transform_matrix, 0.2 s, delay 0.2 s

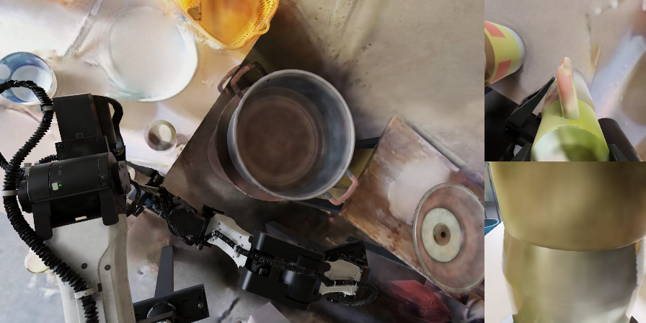R 344 266 52, 70 72 -2, 72 -70 1, 61. L 345 267 172, 5 19 -98, 99 -16 2, 53. Camera 331 145 714, -1 -24 -97, -18 -96 24
right matrix: 0.011 0.716 0.698 0.344 0.021 -0.698 0.715 0.266 1.000 0.007 -0.022 0.052; gripper: 0.061
left matrix: 0.156 0.986 0.052 0.345 0.969 -0.163 0.186 0.267 0.192 0.022 -0.981 0.172; gripper: 0.053

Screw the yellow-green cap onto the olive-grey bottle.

right matrix: 0.008 0.717 0.697 0.344 0.023 -0.697 0.716 0.267 1.000 0.010 -0.022 0.053; gripper: 0.020
left matrix: 0.731 0.667 0.147 0.346 0.657 -0.745 0.113 0.267 0.185 0.014 -0.983 0.168; gripper: 0.012
